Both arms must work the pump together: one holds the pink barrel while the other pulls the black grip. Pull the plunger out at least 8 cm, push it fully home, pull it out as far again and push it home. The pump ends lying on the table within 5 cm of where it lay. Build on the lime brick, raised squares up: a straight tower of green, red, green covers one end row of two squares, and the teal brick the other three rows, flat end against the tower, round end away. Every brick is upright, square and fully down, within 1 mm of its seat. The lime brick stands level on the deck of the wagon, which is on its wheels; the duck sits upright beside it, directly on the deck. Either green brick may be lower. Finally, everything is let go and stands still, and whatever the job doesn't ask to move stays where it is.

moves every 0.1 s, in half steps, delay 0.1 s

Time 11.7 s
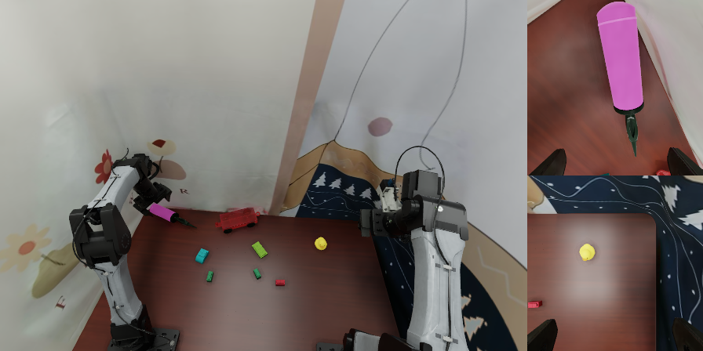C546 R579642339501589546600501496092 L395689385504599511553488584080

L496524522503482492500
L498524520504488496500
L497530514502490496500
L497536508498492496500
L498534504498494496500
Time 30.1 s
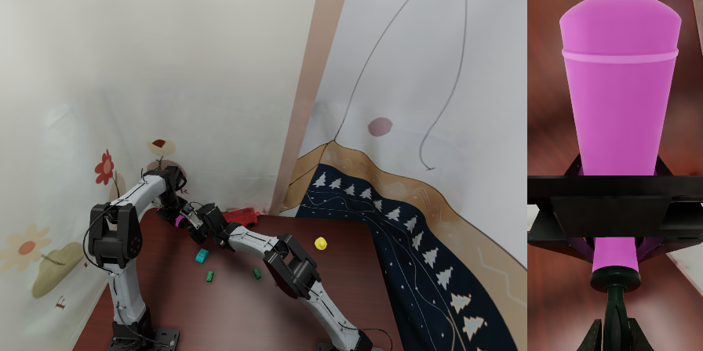C546 R426698369423552538546502589022 L411700377494600500546503589043

R506470498508500505490 L531506491497502488490
R512470495508500505490 L531506491497502488490
R512470495506500504490 L531506489497502486490
R512470495506500502490 L529506490495500486490
R508468497508498501490 L523506490497500486490
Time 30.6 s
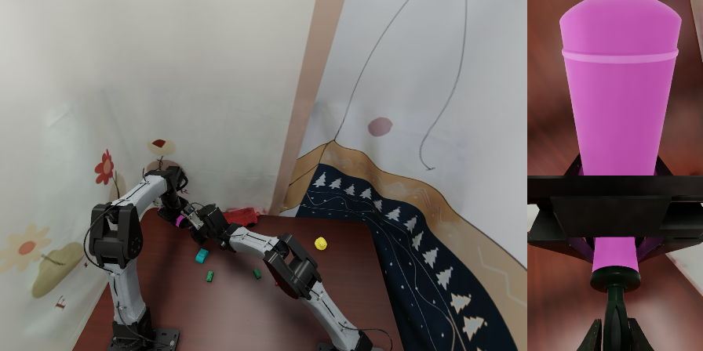C546 R427698369423551539546503589022 L412700377493600500547503588043

R508468497508498503490 L523506492497500486490
R506468496508498503490 L523504490497500486490
R506468498508498503490 L523504490497500486490
R506468498508498503490 L521504492497500486490
R506466498508498503490 L521502492497500488490
R506466498508498503490 L521502492497500488490
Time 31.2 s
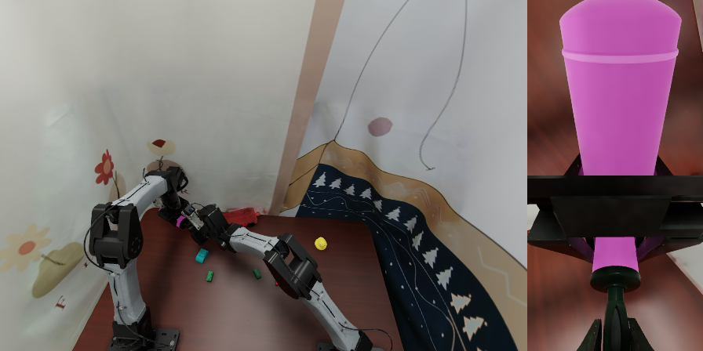C546 R427698369423551539546502589022 L412701377494600500547503588043

R506466498508498503540 L521502492497500488490
R504466498508498503540 L521502492497500488490
R506466498506500504528 L510500495498500494490
R506470498504500502505 L478498500
R504476500 L466498505501496510490
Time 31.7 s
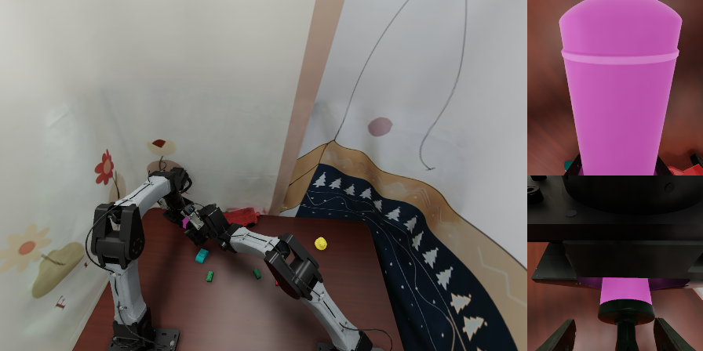C546 R427697368423550539546501589064 L420701375505600498549500587043

R502482502 L468498507503496512490
R502490502 L468498505503496512490
R502496502 L474498504503498510490
R518496495 L482498503501500508490
R533494485 L490498503
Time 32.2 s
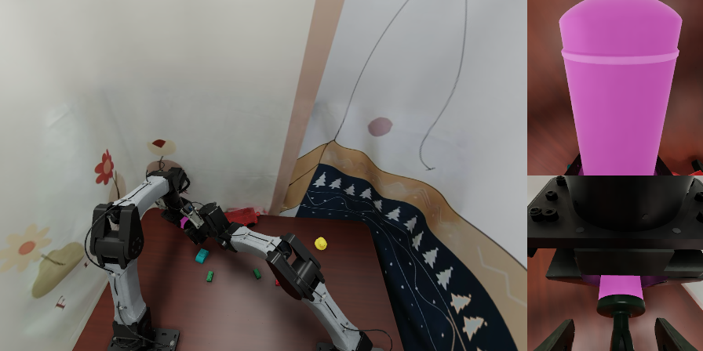C546 R427694368422549540545500589065 L417701375502600498547501588043

R554484478 L496498504
R566476477502500500500
R557478479
R559490483495488492500 L485502515506498496490
R565508483490480481500 L468506529509496493490
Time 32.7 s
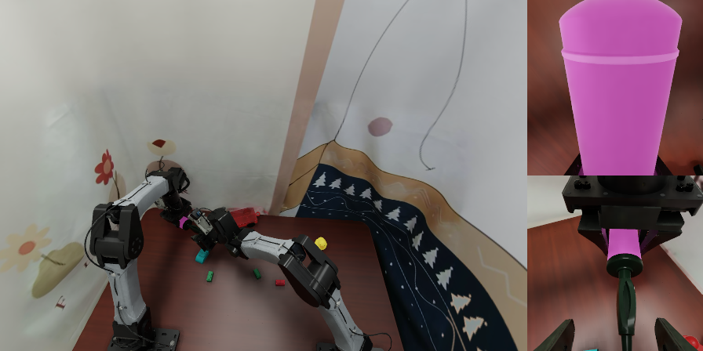C546 R438691361423551539544499590065 L415701376500600498547502588043

R565518483488476477500 L449512540513496491490
R551512482492474481500 L444516551517496489490
R537508481495472482500 L448520552515498487490
R538512477494470480500 L454536552513500487490
R543508481494468478500 L456552556513502487490
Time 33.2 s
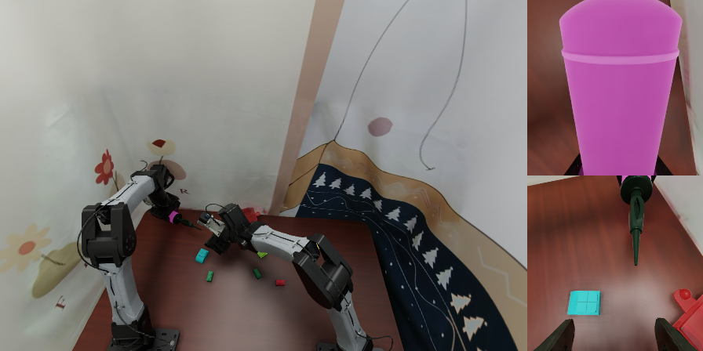C546 R450695355430567523532501595065 L402701383502600509540491591043

R526492496499476488500 L477550538507504487490
R522476502503474492500 L498554524501504490490
R528476498503470488500 L514558519501506492490
R539482491503466482500 L517558515499506492490
R540486493505464482500 L520562500493506493490
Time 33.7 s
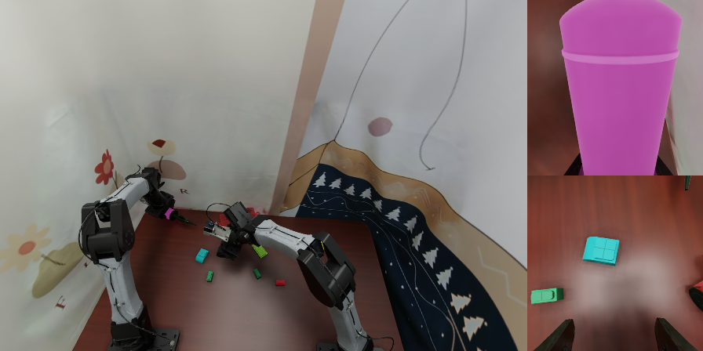C546 R461700348442581506516504599065 L396707390504598517539483591043

R540488493507464481495 L521554492491506493490
R540490495508464479495 L519546490491506493490
R542494497510464479500 L517540491491504493490
R544500500512464477500 L517538493493504493490
R548504500514466475500 L519538492493504493490
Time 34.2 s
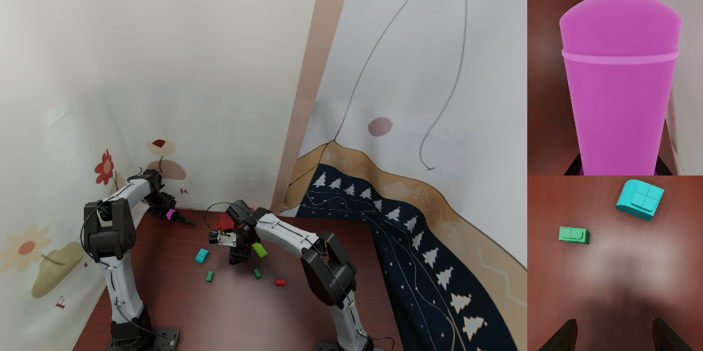C546 R472701341459591492494506600061 L396710391504598517539483590043

R550506502514466473500 L519538492492504495490
R552508500516466471500 L515534491492504495490
R550506500518464472500 L509520493496504496490
R546506500518466474500 L508506497
R544506494516470475500 L508504497
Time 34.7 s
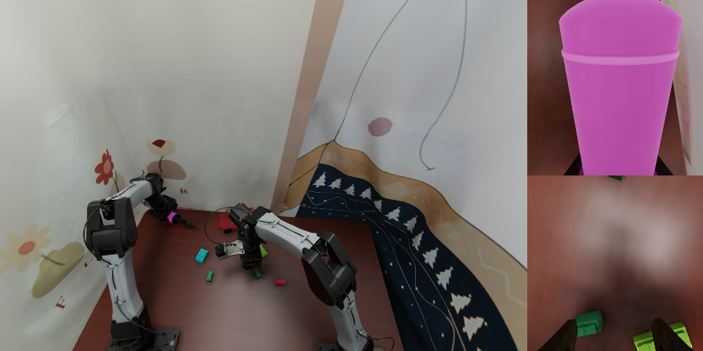C546 R483703338479597490476505597061 L397714390506599514539485591043

R541512489512474477500 L508504497
R531514491507484481500 L508504497
R530514494505486484495 L508504497
R525512492505488486495 L508504497
R525512490505488486500 L508504497
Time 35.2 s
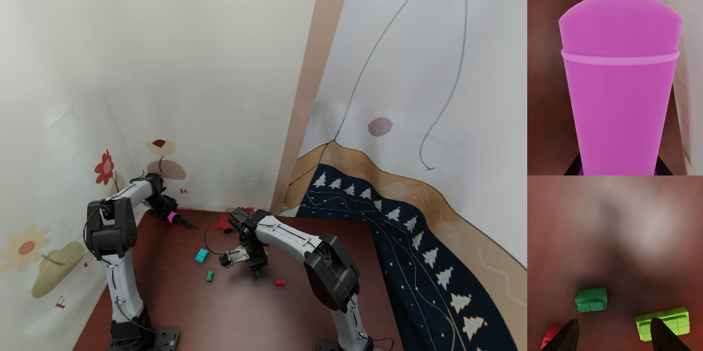C546 R489703336492600496461500592057 L397714390506599514539485591043

R523510490505490486500 L508504497
R523510492503490488500 L508504497
R523512492503490488500 L508504497
R521512492503492488500 L508504497
R516510495501494490500 L508504497
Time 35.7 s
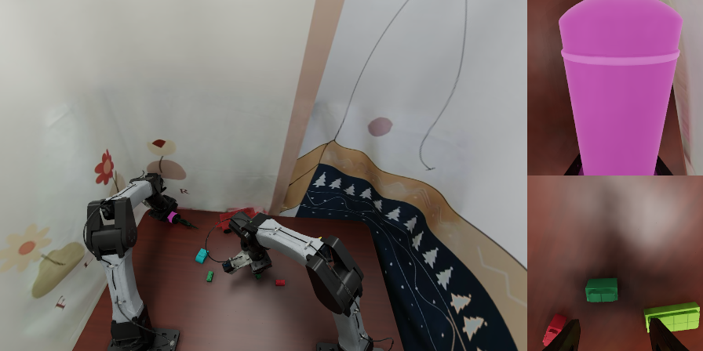C546 R493704334498600499455500589056 L397714390506599514539484591043

R510508497499496492500 L508504497
R508506499 L508504497
R504506500 L508504497
R504506500 L508502497
R504506500 L508504497
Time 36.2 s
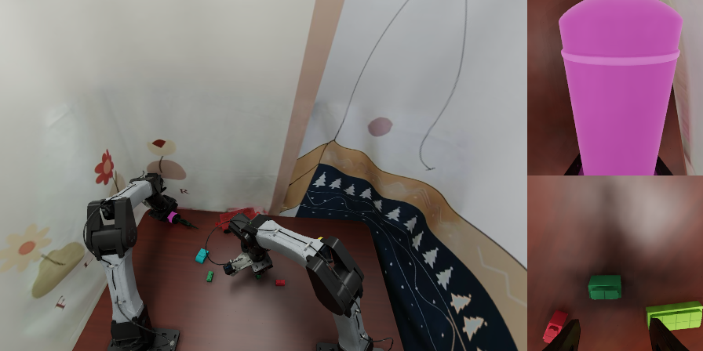C546 R494705334500600500453500588056 L397714390506599514539484591043

R502506502 L508504497
R500506502 L506502498
R498506502 L508504497
R498506502 L508502497
R498506502 L506504498
R496506502 L508504497
R498504502 L508504497
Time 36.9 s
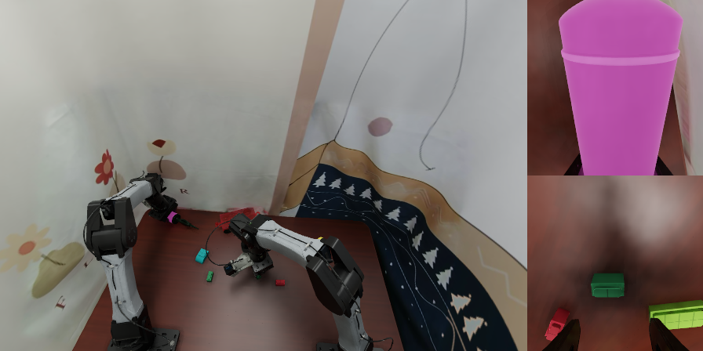C546 R494705334501600500453501588056 L397714390506599514540484591043

R498504502 L508504497
L506502498
L508502497
L508502497
L508502497
R498506494 L508504497500500498536
R495514486 L506502498500500498536
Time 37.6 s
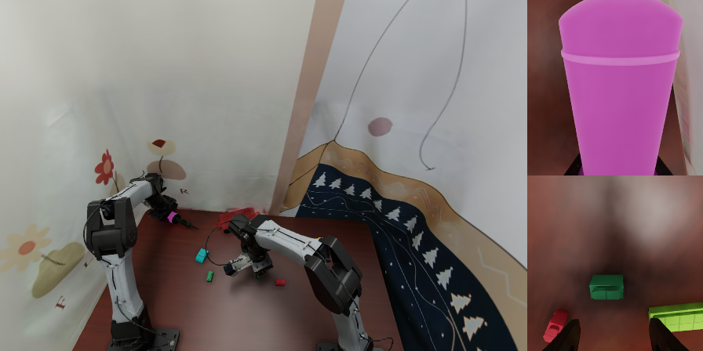C546 R494705334502600499453501588056 L397714390507599514540485590050

R496530478 L502486500500500500522
R496548474500500498500 L494474498
R508560475 L492450501
R515562481498504494500 L487426507
R517546485496504494500 L484426521510498505500
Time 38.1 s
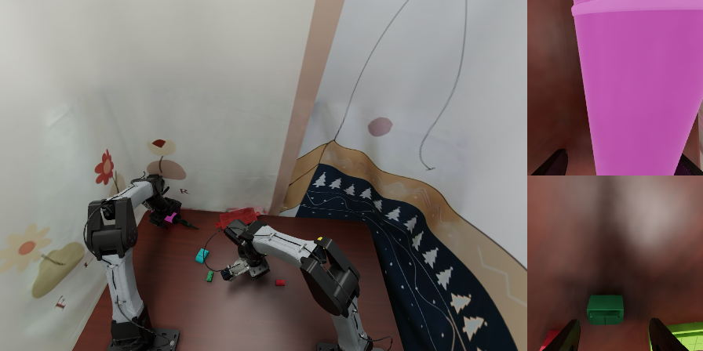C546 R491710332500600501451499587056 L399714387510599508540488591078

R517528487496504494500 L482418528516498505500
R513516489498504496500 L480414524514498505500
R511514489 L480408522517498507500
R511514489 L478416526519496507500
R513514489 L480418522517496507500
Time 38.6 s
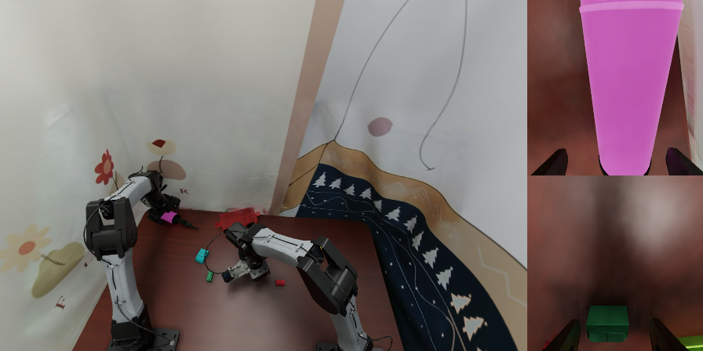C546 R492713332501600501451500587056 L399709387510599507541490591078

R509510491 L480420522517496507500
R505504494 L480420522519496507500
L480422520519496507500
L480420520517496507500
R498496500 L478418522519496507500
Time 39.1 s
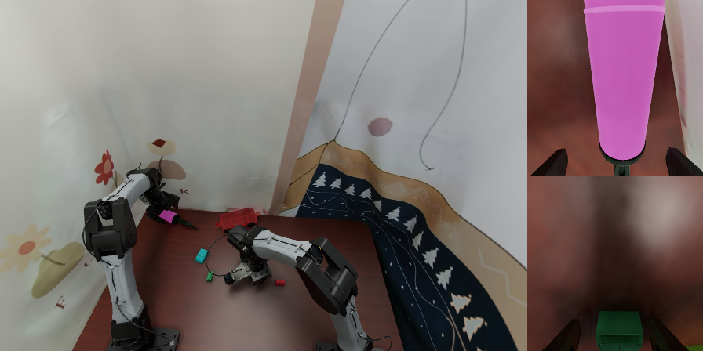C546 R493715331503600499452502588056 L399705387510599506541490591078

R498496502 L478420522519496507500
R498496502 L479430518517496507500
R498496502 L477434518517496507500
R498496502 L477438518517496507500
R498496502 L479440516517496507500
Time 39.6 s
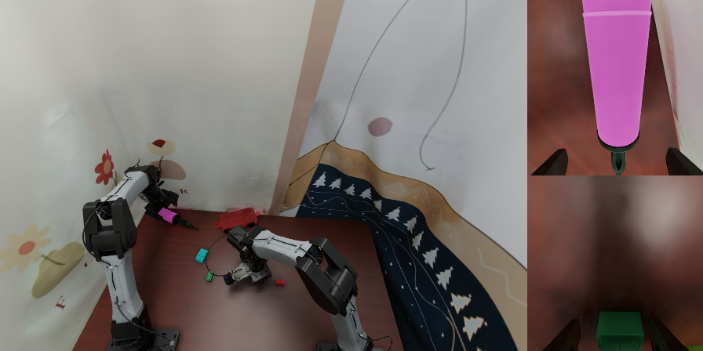C546 R493716330503600499453502588056 L399702387511599507541489590078

R498496502 L479440516517496507500
R498496502 L479440516517496507500
R498496502 L479446514515496507500
R498496502 L483466509510496505500
R498496502 L488490501
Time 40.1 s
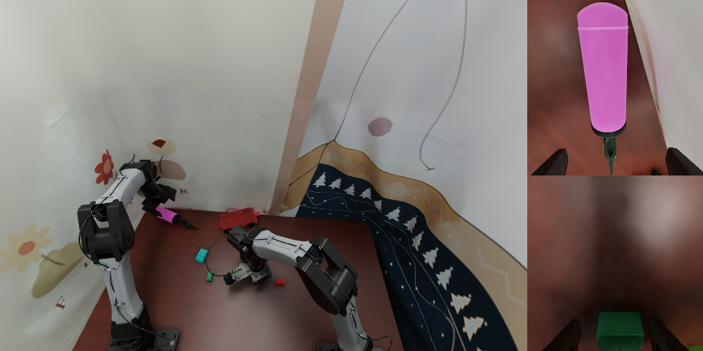C546 R493716330503600499453502588056 L398694389509599514541483590078

R498496502 L494506496
R498496502 L498510496
L498508496
R498496502 L500508496
R498496502 L500508496
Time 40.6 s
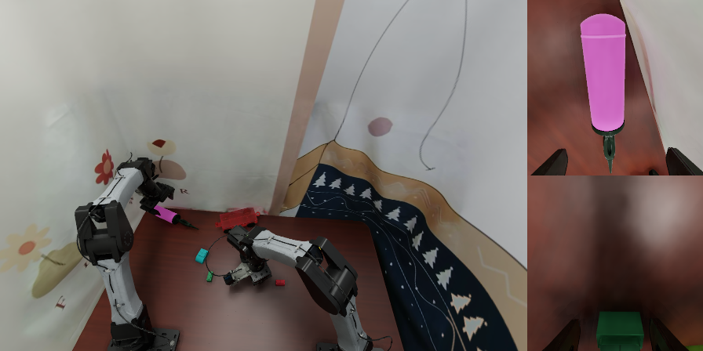C546 R493716330503600499453502588056 L397693389508598515541483590078

L500508498
L502508496
R498496502 L502508496
L502508496
L502508496
L502508496
L502506498
L502506498
L500504498
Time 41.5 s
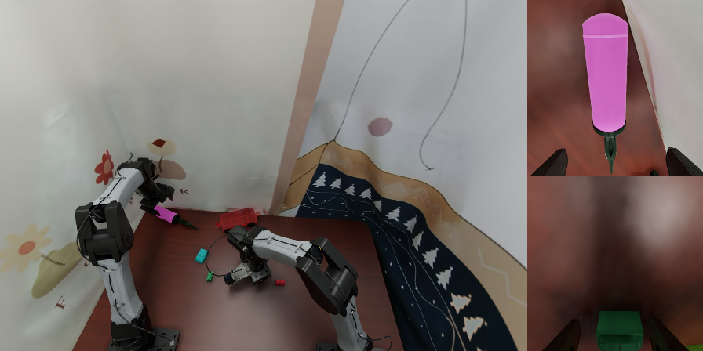C546 R493715330503600500453502588056 L397694389508599515540483590078

L502504500
hold
hold
R498500500500500500462 L508500495498508500500
R500500500500500500462 L513500489498516500500
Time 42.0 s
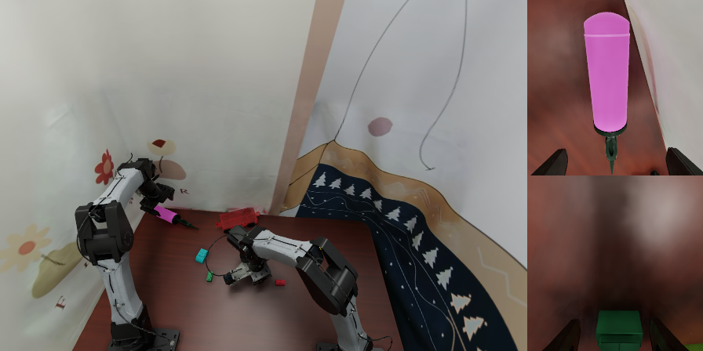C546 R493715331502600500453501588046 L397694389508599514540484590078

R500482500500500500482 L526498478498530500500
R500466500500500500488 L538496469496542502500
R500452506500514502488 L545486466498550502495
R501448512500528502488 L554472470504554502495
R501464514500542500490 L552466470506556504495
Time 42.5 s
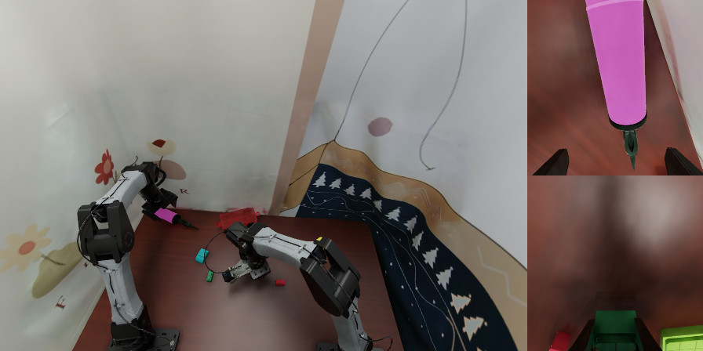C546 R493709331502600500454501589030 L401697383509599506555490583075

R503480518500550500490 L552468468506556504500
R510494519498556498490 L549472466506558504500
R512500519498560498490 L549476464504556504500
R510506519498560498490 L547476464504556504500
R511512517496560496490 L545476466504556504500
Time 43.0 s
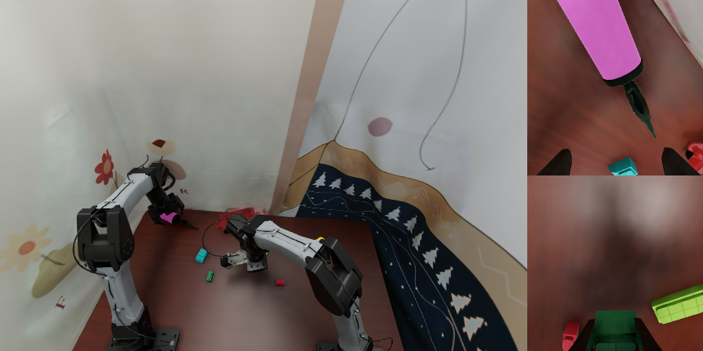C546 R492704335500600502481498598030 L410695376510600502578491562072

R511514517496560496490 L545476466504556506494
R512520519494560495490 L545476466504556506494
R513524517494562495490 L545478464506558505495
R513528517491562493490 L543478464506556505500
R515532515491562493490 L543478464506556505500
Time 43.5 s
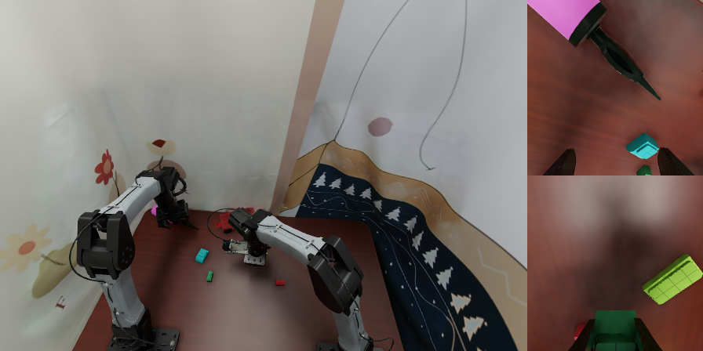C546 R493701338499600503516498599030 L418694368507600498594494534065

R513532517491560493490 L543478464506556504500
R513530515491560493490 L543480464504556504500
R511530517492560495490 L543480464504556504500
R511530515492560495490 L543482464506556505494
R511530515492560495490 L543482462506554505494
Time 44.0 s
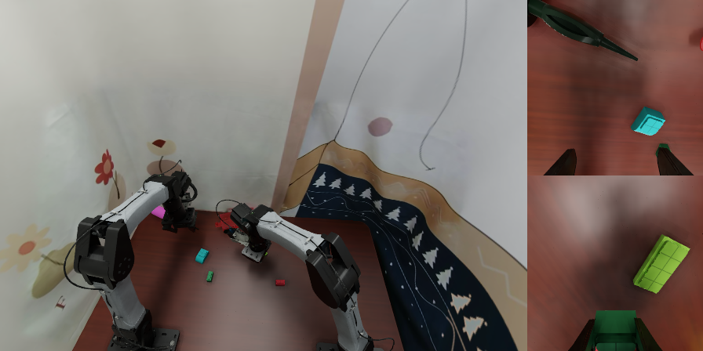C546 R494701342499600502548498587030 L427692360504600496600496503063

R511532509491546493490 L530482476506540504500
R511532509491542493490 L526484480506536502500
R513534509492538495490 L522486480506534502500
R513534511492536495490 L526486478506534502500
R513534507492530495490 L523484484506528502500
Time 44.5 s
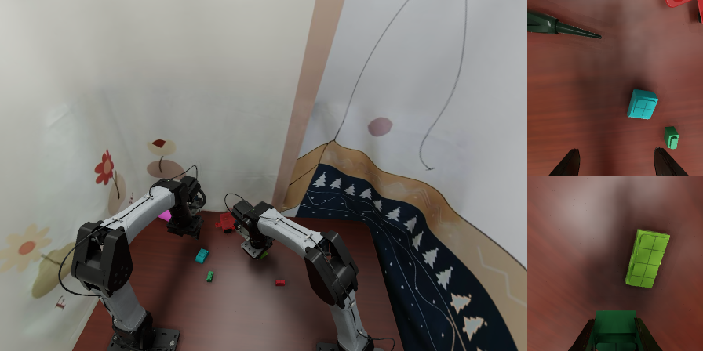C546 R495701345499600502569499572030 L432692355500600496598499479059

R511538507492522495490 L515484491506520500500
R511540507492516495490 L510488495506512500500
R513544511492514495490 L506488498506508500500
R513544513492514495490 L506488498506508500500
R511544513494512496490 L508486497504508498500
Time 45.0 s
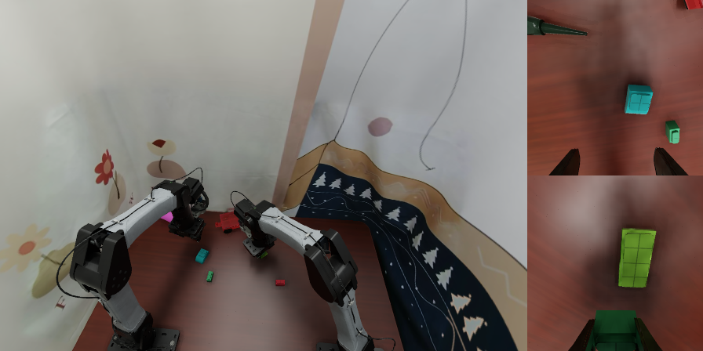C546 R496702346500600501576499565030 L433691353499600496596500473059

R509542509494510496490 L508486497504508498500
R508538503494508496490 L508488499504506498500
R508538499492506495490 L506492500
R510538497492504495490 L504496502
R510538497492504495490
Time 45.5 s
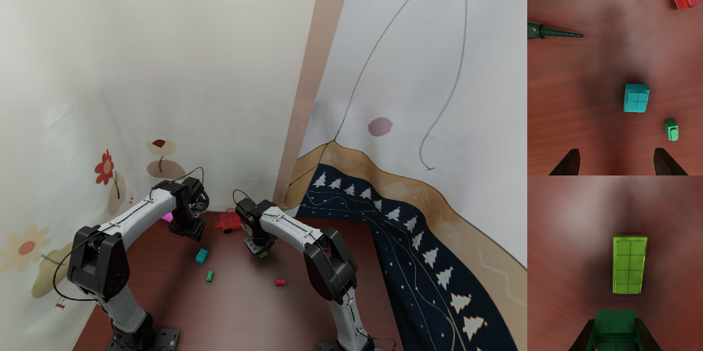C546 R496703348499600502579499562030 L434690353500600498595500469059

R510538497492504495490
R508532495492504495490
R506522496494502496490
R504510496
R504504496
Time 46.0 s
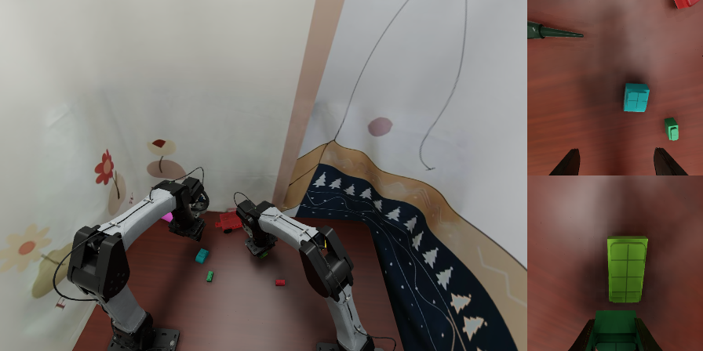C546 R497707348502600500580499560030 L434690353500600498595500469059

R502502496
R502502496
R502502496
R502502496
R502502496
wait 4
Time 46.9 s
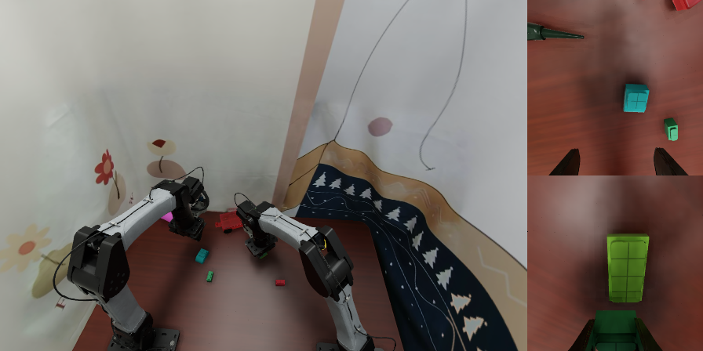C546 R498708348502600499580499560031 L434689353500600499595500469059

hold
R500504504
R501508510502500502490
R501506510
R503510510
R503512510502500502490
R503514510
R505512510
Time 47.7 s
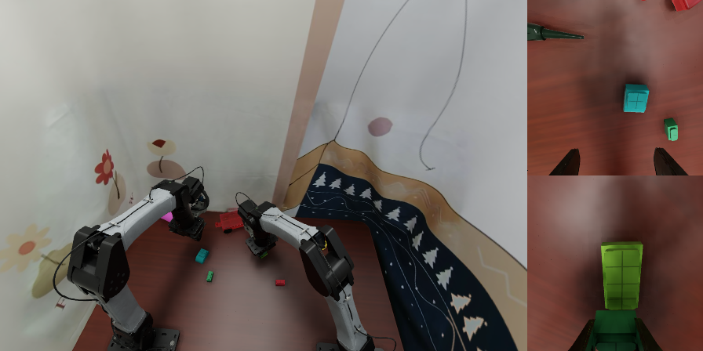C546 R498709350500600500581500559031 L434689353500600499595500469059

R503508508
R498506506
R498506504
R496504504
R496504504
R498504504
R496502504
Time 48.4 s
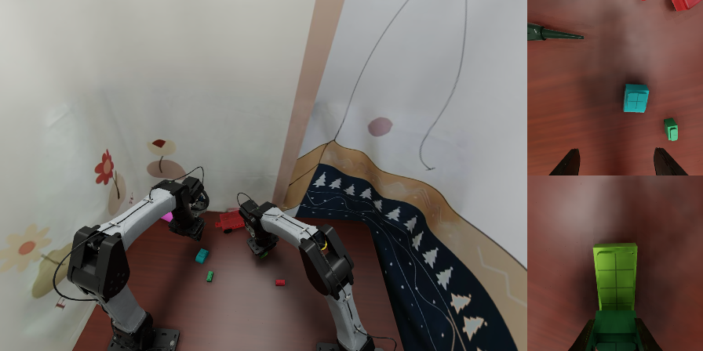C546 R498710350501600500581500559031 L434689353500600499595500469059

R496498504
R498498502
R498498502
R498496502
R498496502
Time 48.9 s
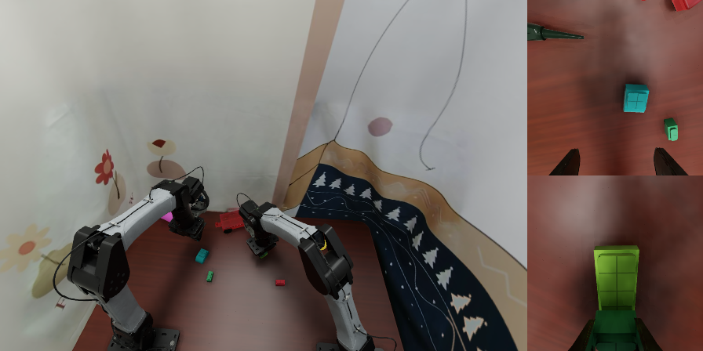C546 R498711350500600500580500560031 L434689353500600499595500469059

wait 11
R502504498
R502506498
R502508498
R504512498498500498490
R505518494496500496490
R507524491496500494490
R509520491
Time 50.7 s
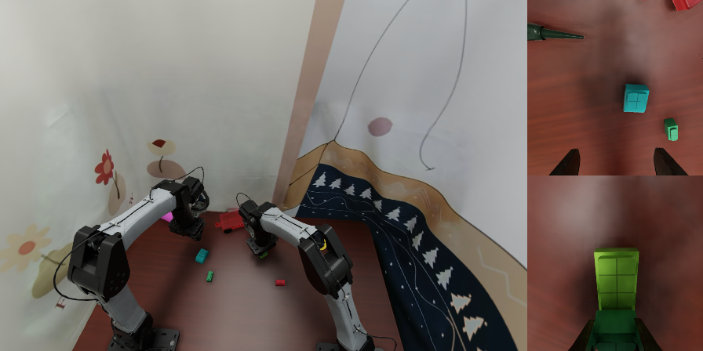C546 R498711351501600500580500560031 L434689353500600499595500469059

R511514493
R515514493
R517516493
R521522490496500494490
R523526486494498495490
R522544476489498489490
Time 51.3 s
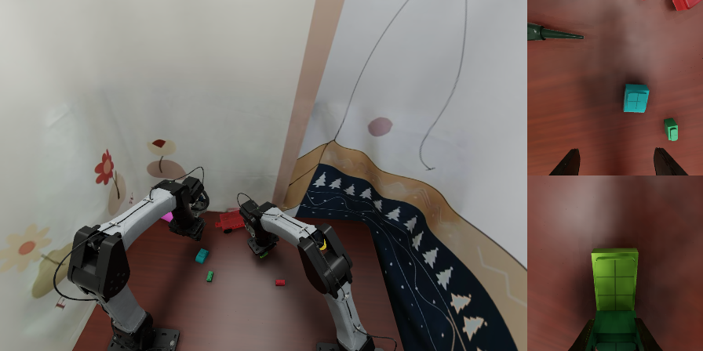C546 R499712351501600500580500560031 L434689353500600499595500469059

R524560468485498485490
R522558468485500485490
R522554468485500487490
R522552468487500487490
R514534479491500491490
R507516487498500494490
R501508492500500496490
R498502496502500498490
R500502496
R500502496
R500502496
R498502496
R498502496
R498502496
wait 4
R502502498500500500526 L504514496
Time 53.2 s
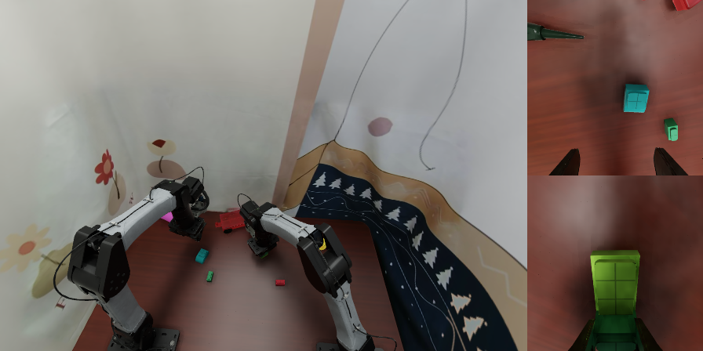C546 R499713351501600499580500560031 L434689353500600499595500469059

R502502498500500500526 L509528493500502500500
R500486498500500498517 L519554482500504500500
R500468498 L522578472496506502500
R498468502 L512562471494502502500
R495446510 L510560471494502502500
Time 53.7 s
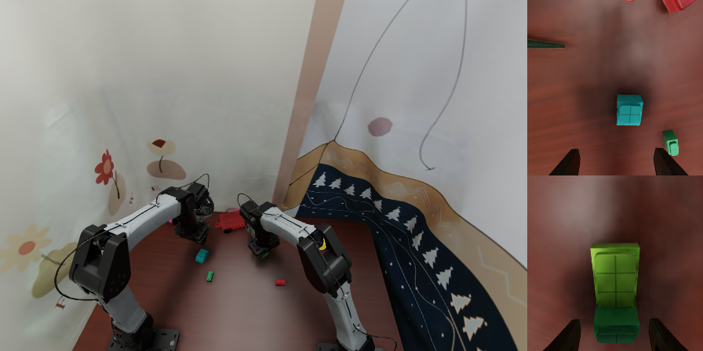C546 R499711350502600497580500559055 L438696353500600501594500466059

R499424510 L514566475
R497426512504500504500 L512562473494502502500
R523438512506504505500 L504542474492500503500
R555448506506506505500 L497522482
R574452500504508504500 L495514488
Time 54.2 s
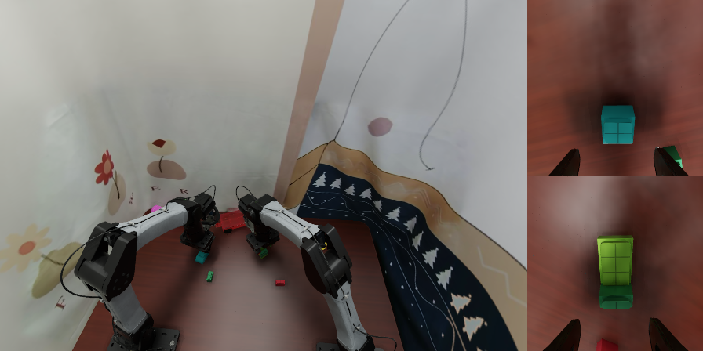C546 R500703350503600497581500559055 L441705350500600499593500464059

R590456499504510504500 L495514488
R592464495502508502500 L495514488
R588472493502506502500 L495514488
R588472493504504502500 L495510488
R590472493504504504500 L498506494
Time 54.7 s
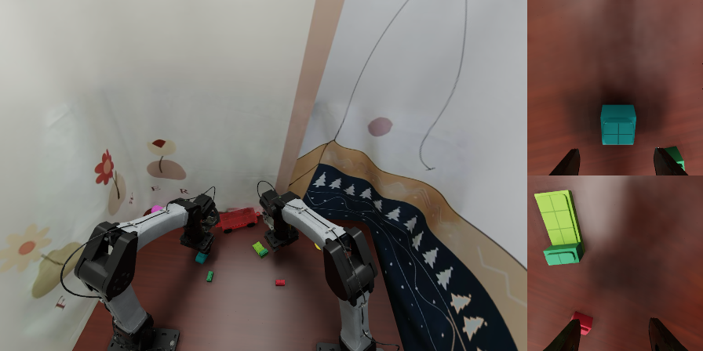C546 R517698349502600497586500551055 L440706349500600499593500464059

R588472493504504502500
R588472493504504502500
R586474491502504502500
R581478489502504502500
R559482491
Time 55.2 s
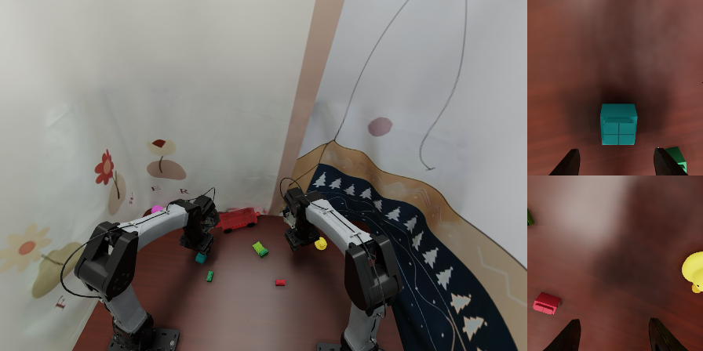C546 R533694349501600498589500545055 L440707349499600498594500465059

R549484488502498502500
R545486486500498502500
R547484488
R541484489500500502500
R533486485
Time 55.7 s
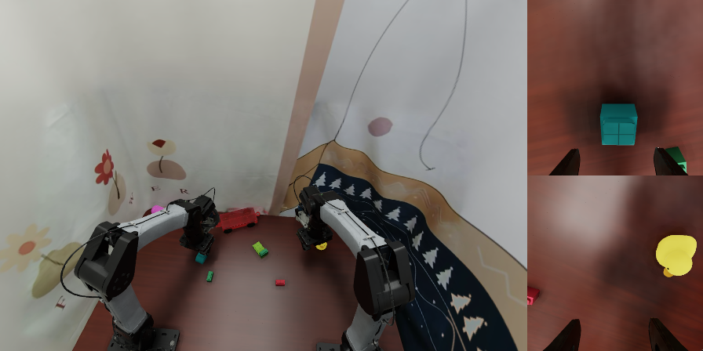C546 R542693349501600498591500542055 L440707349499600498594500465059

R529488484
R527488484500498500500
R527488486
R527488486500500500500
R527490486
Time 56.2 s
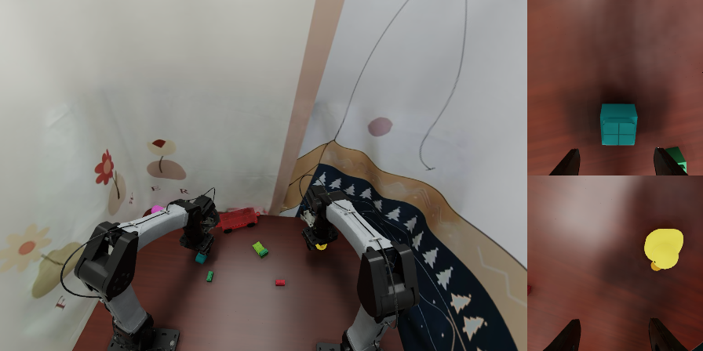C546 R546692349500600499591500541055 L440707349499600498594500465059

R521490484
R515492485
R513492487
R511492487
R513492487
R511492487
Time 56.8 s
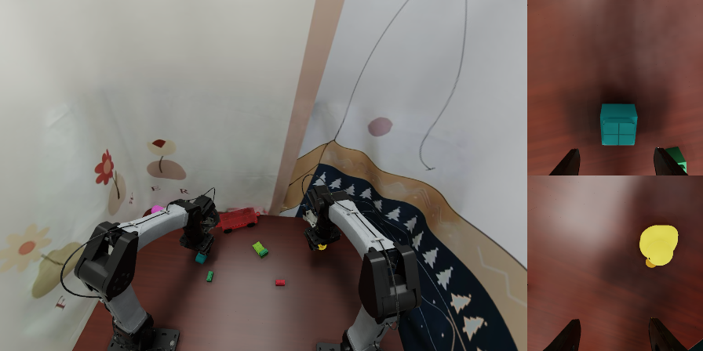C546 R548692348500600499591500541055 L440707349499600498594500465059

R509492489
R505496494
R504498498
R502502498
hold
